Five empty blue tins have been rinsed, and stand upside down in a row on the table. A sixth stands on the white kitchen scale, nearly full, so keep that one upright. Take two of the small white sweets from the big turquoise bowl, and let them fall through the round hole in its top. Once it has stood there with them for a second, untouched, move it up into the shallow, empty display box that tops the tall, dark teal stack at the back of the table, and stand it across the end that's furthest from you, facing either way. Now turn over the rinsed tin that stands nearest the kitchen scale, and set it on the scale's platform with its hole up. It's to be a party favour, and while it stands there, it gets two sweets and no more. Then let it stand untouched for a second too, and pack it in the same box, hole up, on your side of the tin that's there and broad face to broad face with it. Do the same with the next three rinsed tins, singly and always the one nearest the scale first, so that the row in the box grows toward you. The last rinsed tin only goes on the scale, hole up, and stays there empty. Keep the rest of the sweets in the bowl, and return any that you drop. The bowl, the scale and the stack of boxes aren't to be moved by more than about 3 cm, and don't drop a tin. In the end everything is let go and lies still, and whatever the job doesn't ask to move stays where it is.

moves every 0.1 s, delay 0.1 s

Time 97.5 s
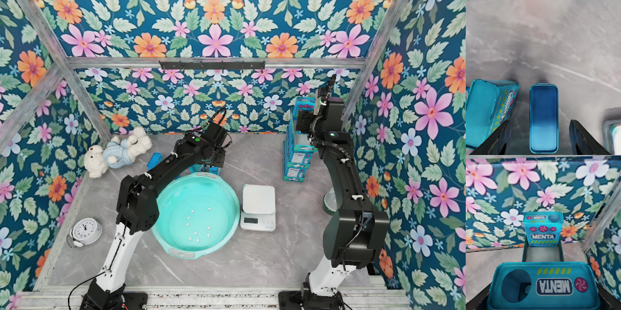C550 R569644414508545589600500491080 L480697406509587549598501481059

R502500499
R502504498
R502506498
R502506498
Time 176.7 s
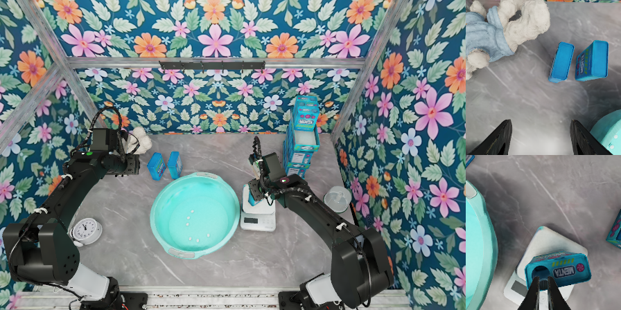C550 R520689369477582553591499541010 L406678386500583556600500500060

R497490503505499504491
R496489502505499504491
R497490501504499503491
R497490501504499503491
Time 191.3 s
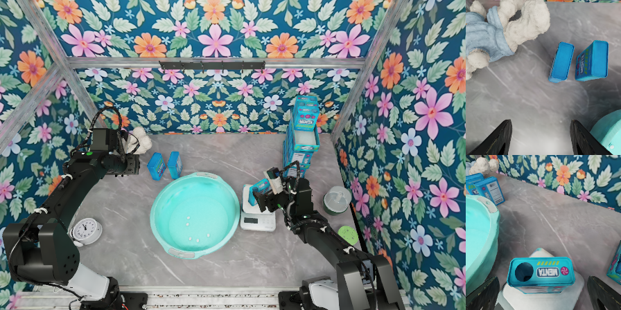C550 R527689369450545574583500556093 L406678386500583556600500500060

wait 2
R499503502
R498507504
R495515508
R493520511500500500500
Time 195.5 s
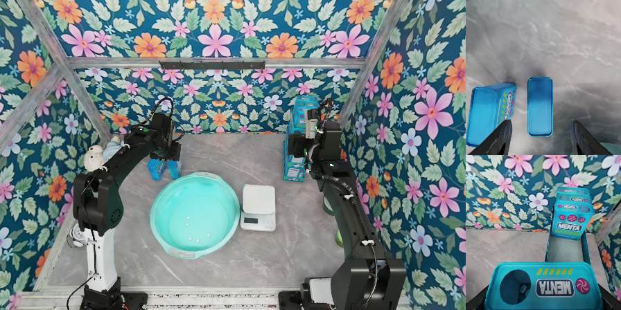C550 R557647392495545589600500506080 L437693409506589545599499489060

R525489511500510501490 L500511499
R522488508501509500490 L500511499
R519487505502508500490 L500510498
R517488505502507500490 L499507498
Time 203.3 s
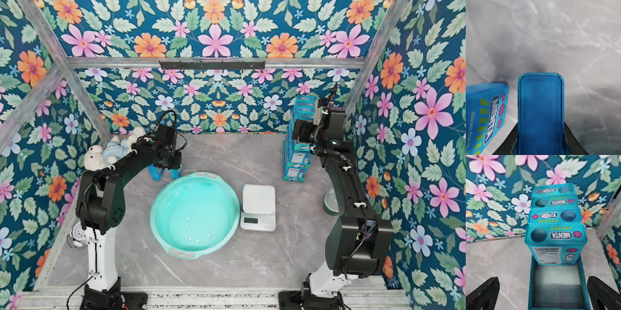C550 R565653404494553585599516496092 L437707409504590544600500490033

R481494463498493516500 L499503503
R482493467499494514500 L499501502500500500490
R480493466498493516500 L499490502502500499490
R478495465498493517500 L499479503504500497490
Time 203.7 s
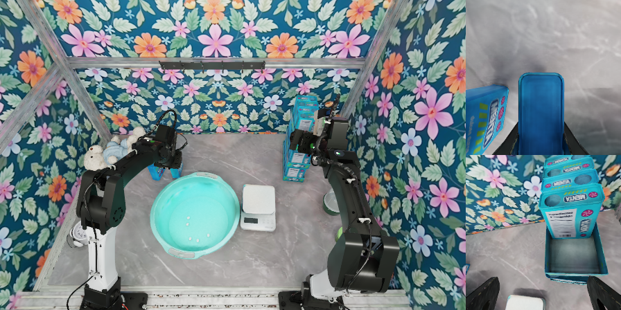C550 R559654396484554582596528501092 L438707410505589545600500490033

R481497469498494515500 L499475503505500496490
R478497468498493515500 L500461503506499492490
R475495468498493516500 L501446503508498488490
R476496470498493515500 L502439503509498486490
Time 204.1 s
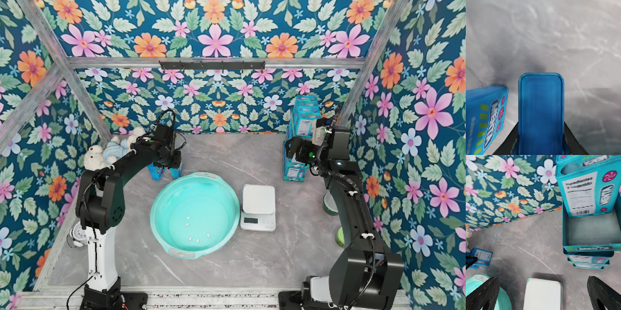C550 R553657387471555579591542504092 L437706410507589544599497490033

R473497468498492516500 L503427502509497482490
R470497466498492518500 L505422500508497478490
R473497471498492515500 L505431497507498480490
R470494471499492516500 L507435488505498478490
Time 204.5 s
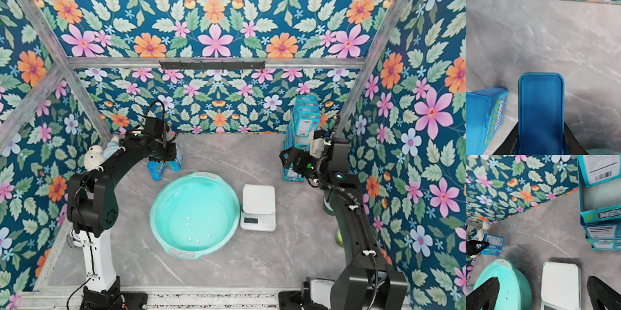C550 R546660377459554573583556505092 L437694411519585549598483493033

R469493471500492517500 L511437482504498477490
R473495473500493515500 L512443482503499479490
R471493473500492516473 L513446475503498478490
R469491474501492517473 L515451468503498477490
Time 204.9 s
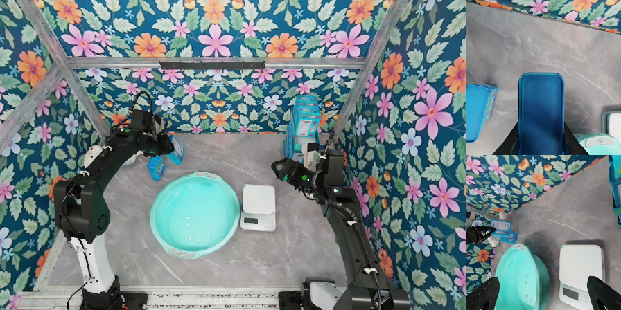C550 R538663368447551568573568506086 L438681408533580551594465495033

R472492477501493515485 L514458469502498479490
R471492476501493516500 L518455469505499478490
R470490477501493517500 L521454469507498476490
R473491479501493516500 L519460471506499478490
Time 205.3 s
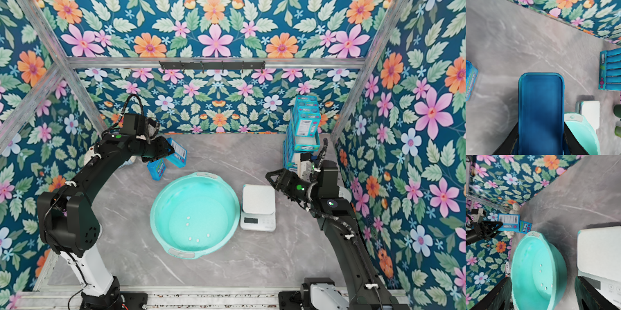C550 R529665360436545562562579506066 L441676398545574550586449499033

R471491478501493517500 L521459469507498477490
R469490478501493518500 L523459468508498475490
R472490480502494516500 L521464470507499478490
R470488481502494517500 L522464469508499477490
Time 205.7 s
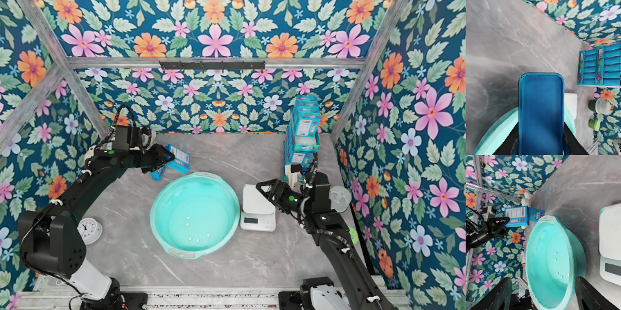C550 R520669352426538555548587505066 L444673387555565552575434504033

R469487483502495518500 L525464468509499475490
R472487485502495516500 L522469470507499478490
R472486487502496517500 L523467469508499476490
R470484490503497518500 L523466469509499475490
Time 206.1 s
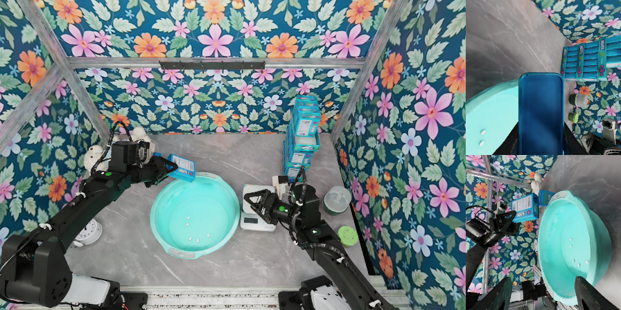C550 R510672344417529547535594503066 L449671377565554554561421506033

R473485491504498516500 L520471470508499478490
R470484496503498517500 L521471469508499476490
R468483502502499519500 L521470469509498475490
R471482503503499518500 L518474472509498477490
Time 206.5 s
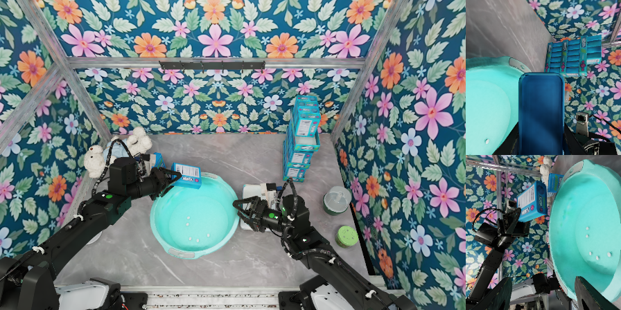C550 R499674339411520540522598500066 L455672366572541556545411507033

R474480506504500517500 L517474472509498477490
R478474508506501516500 L514472477510496477490
R478473509507501515500 L513475476509496477490
R486475507507502512500 L508472486509496482490
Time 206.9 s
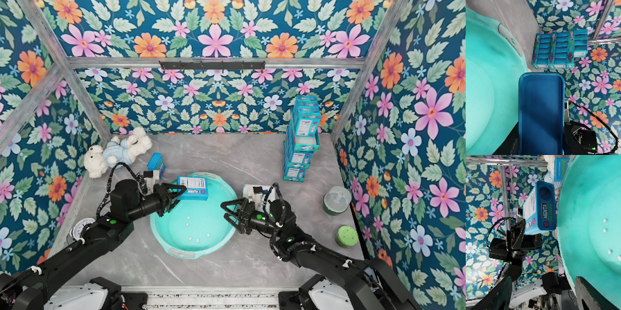C550 R490676339408512536511599495066 L460675355578528557529405508033

R492475508508502510500 L505470490510495483490
R495475508508502508500 L504470491510495484490
R495479507507502507500 L505475488509497485490
R494481506506501505500 L504476489508497487490
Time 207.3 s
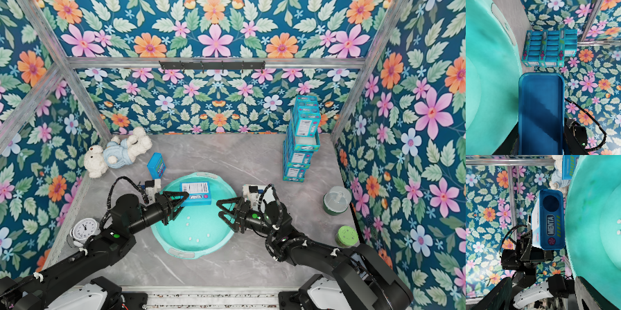C550 R487674340407506536505600495066 L463675350579518559517402508033

R495481506506501505500 L502475492508497488490
R495481506506501505500 L502475493508497489490
R496480506507502505500 L501476494508497489490
R497480506507502504500 L501478493508498490490
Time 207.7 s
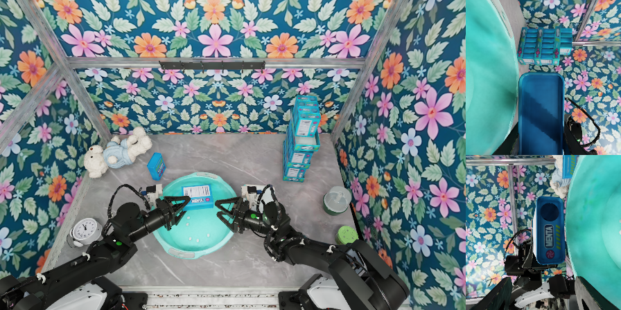C550 R486675340407505536504600495066 L464675347579513560511401507033

R498480506507502504500 L501479492508498490490
R499480506507501504500 L501479494507498491490
R498480506507501504500 L500479497507498492490
R499483505506501503500 L499478499506498493490
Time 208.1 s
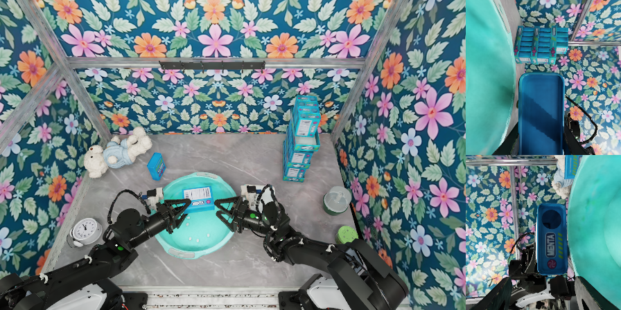C550 R485673340407503537502600496066 L465675345579509561506400506033

R500490503504501502500 L499480499506499494490
R501497501 L499482498505499495490
L499483498505500495490
L499485498505500496490
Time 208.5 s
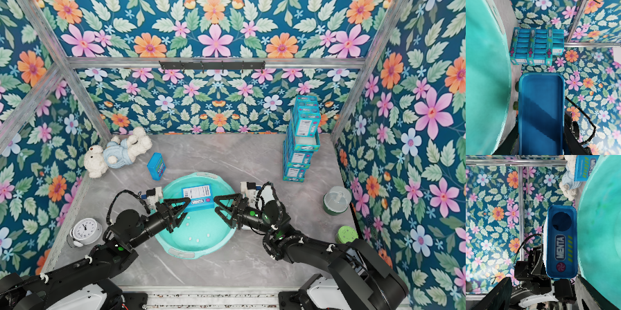C550 R485670341407499537499600500066 L465673346578506562504400504033

L499489498504500497490
L500493499
L500498499
hold
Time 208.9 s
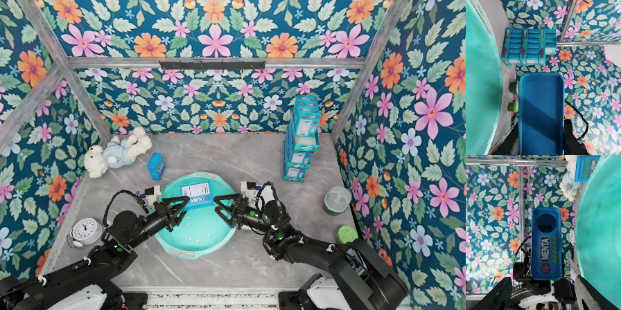C550 R485669341407499537499600501066 L465670345578500562501400500033

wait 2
R497501502
R494501505
R486502511
R478501517
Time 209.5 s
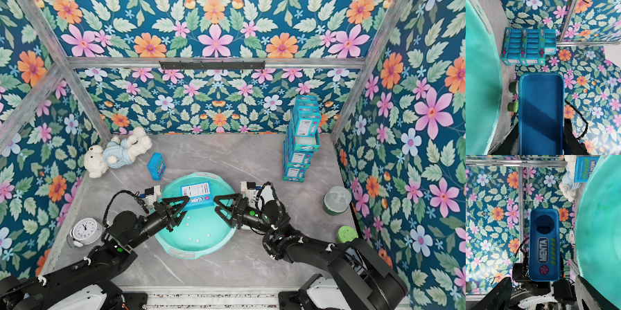C550 R484670342407500538500600500066 L465670345578500562500400500033

R475499517
R476497515
R483496510
R488496506
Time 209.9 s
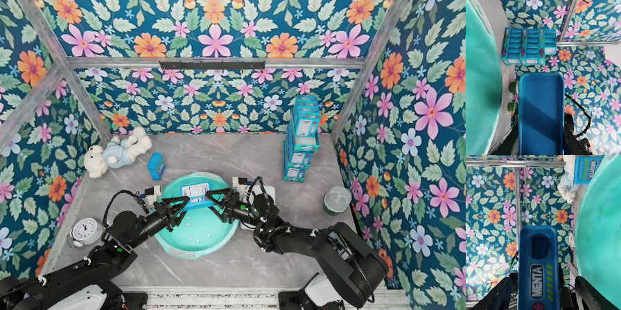C550 R477671347407501538501600500066 L465670345578500562500400500033

R493497503501500500460
R495499502501500500460
R496500502501500500478
R496500501500500500492 L500500500
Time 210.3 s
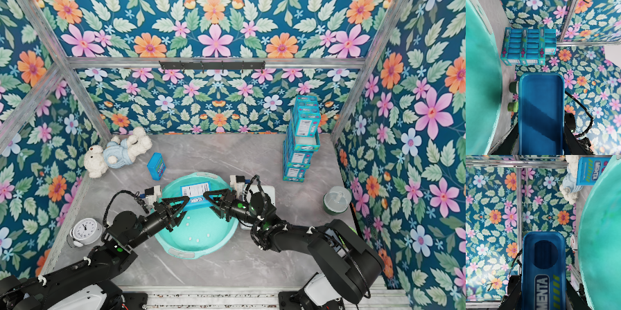C550 R476670348407500538500600501034 L465670345578500562500400500033

R496500501500500500492 L500500500500500501537
R496500501500500500492 L500500500500500500537
R496500501 L495501498499500501524
R498498501 L491502496
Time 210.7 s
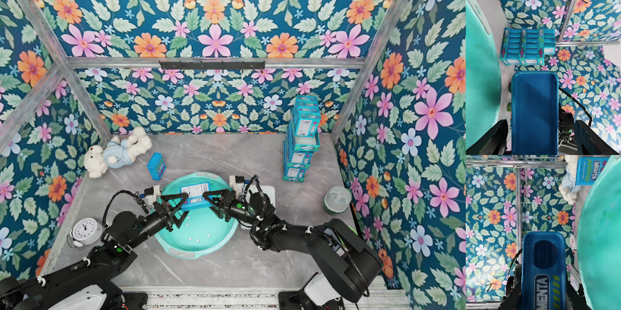C550 R475671348408500538501600500034 L465669345578500562500400499069

R502498503500501498490 L481504490499499502500
R506498504499502496490 L475509485498500504500
R513499507497505492490 L470515488497501509500
R519498508495508488490 L470518494497503513500
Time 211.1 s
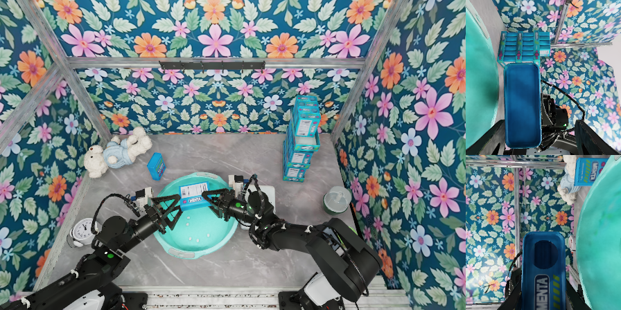C550 R475671349408502538503600500033 L458667342577497564499400496069

R526499512493511483490 L474521506497504518500
R530503515491513479490 L480521512497506522500
R533509516488515476490 L486517518499508524500
R535516515486515474490 L488512521501509524500
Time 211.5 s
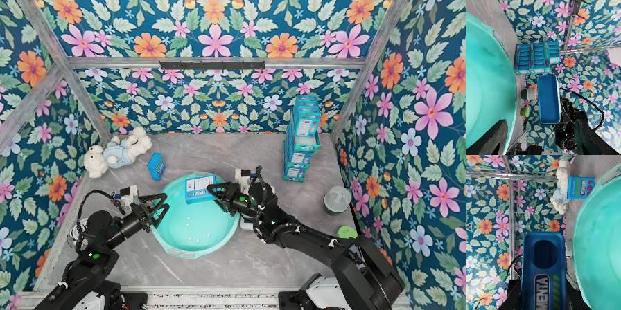C550 R480665352413514547514599497033 L447669346574508567514401497069

R537522513485515473490 L488512523503509524500
R539523512485515472490 L487512524504508524500
R541522510485516472490 L486512525504507524500
R542519509486516473490 L485510525505507524500
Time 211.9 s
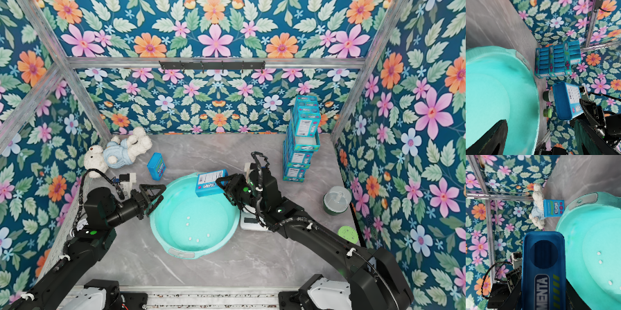C550 R488666358426538556535592484033 L442674356572526564536407496069

R543519508487516473490 L485510527505506524500
R543522509486516473490 L484512528504506524500
R543526509485516473490 L483513528503505525500
R544528508485516473490 L480513530503503525500
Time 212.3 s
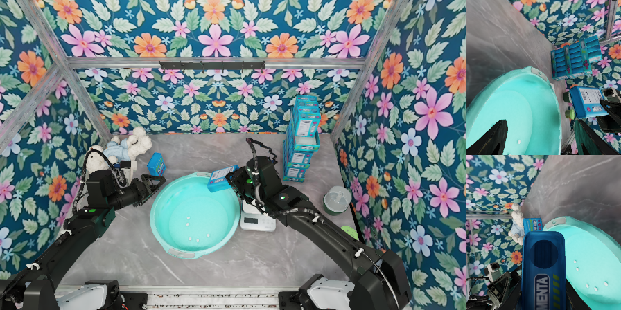C550 R497666363445557561551581470033 L438675366568538563556418490069

R544527506485517473490 L479514531503503525490
R544526505486517473490 L478515531503502525490
R542526505487517473490 L479516531503502525495
R542527503487516473490 L480516531503502525500
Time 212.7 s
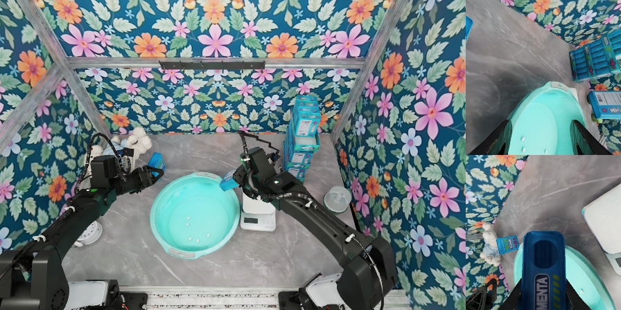C550 R506671367470574560563563455033 L433678376559550563573433485060

R540529502487517473490 L480515532503502525500
R539529500487517474490 L479515533503502525500
R536531498488518474490 L479515532502502525500
R535531497488519474490 L479516532502502525500
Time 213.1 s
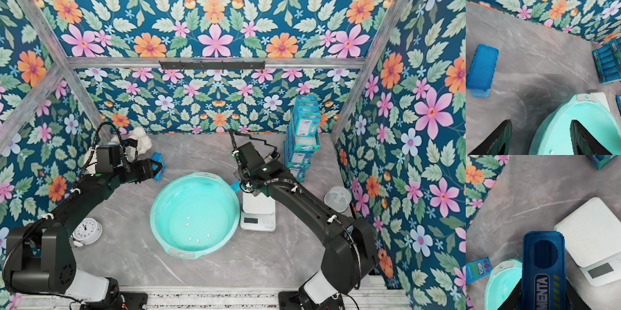C550 R513679371496583555569542441033 L428681387548560565586452481060

R531532495488519474490 L479517532502502525500
R527531493489519474490 L479518532502502525500
R525530490490517475490 L482519529502502524500
R523526488492515478490 L484519525501501522500
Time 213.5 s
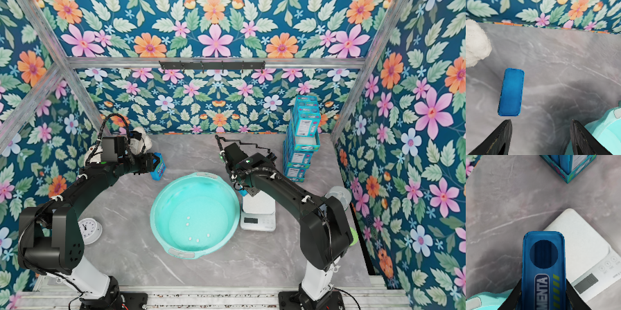C550 R517689373522587545566521428033 L422685398534566567594474479060

R523520487493513481490 L486517520501501518500
R521514488495511485490 L489515517501501515500
R519510490496509488490 L491513514501501512500
R517509490497507490490 L493510513502501509500
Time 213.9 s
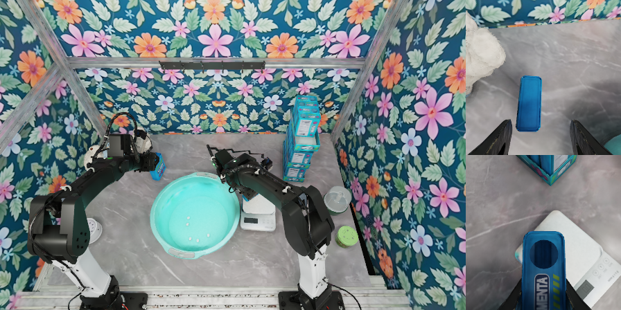C550 R519696373536585538561509422033 L419691403523571567597490478060

R515509490496506490490 L495508512502501507500
R514508489496505491490 L495506512502501506500
R514508489496504491490 L497508511501501505500
R514508489497504492490 L498509510501501504500
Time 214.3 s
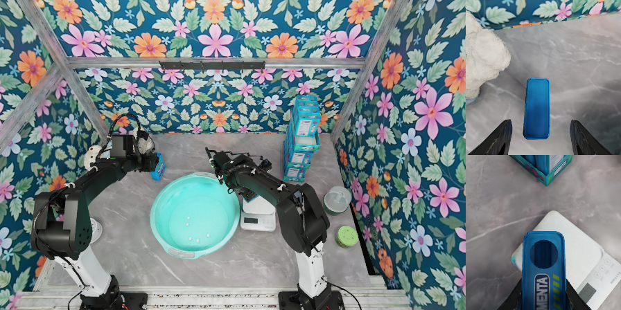C550 R519699373540584537559507420033 L417693405518571568597497477060

R515507490497503493490 L499509508501501503500
R515507489496503493490 L499506507
R515507489496503492490 L499505505
R516507488496503492490 L499506504
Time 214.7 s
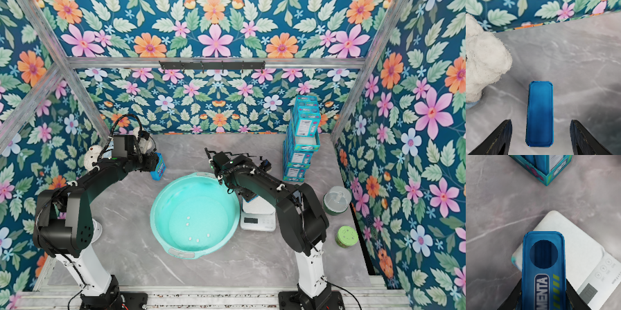C550 R519699373540584537559507419033 L417694407517570569597500477060

R516507488496503492490 L500507503
R516507488496503493490 L500507502
R513506489496503494490 L500507502
R511505490496502495490 L499506502
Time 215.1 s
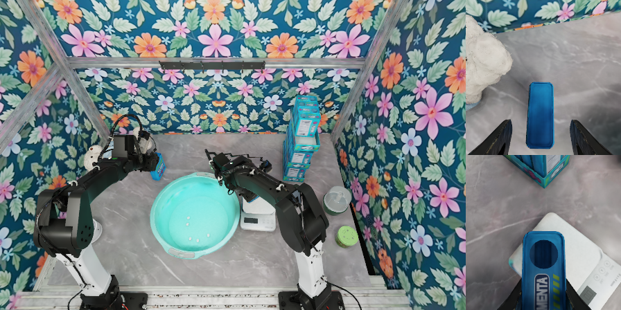C550 R520699373543583537558506419033 L417695407517571569597500476060

R509505491495501496490 L500502502
R508505492495500496490 L500498502
R506505493495500497490 L500496502
R504505494496499497490 L499497502
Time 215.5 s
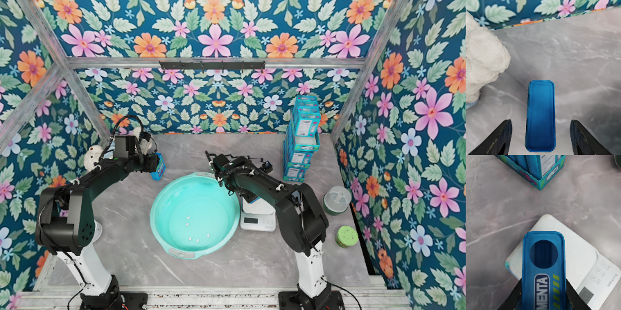C550 R521699372545582536557505418033 L417696407517571568597500476060

R503504494496499498490
R502505495496499498490
R502505496496499499490
R502504496497499499490
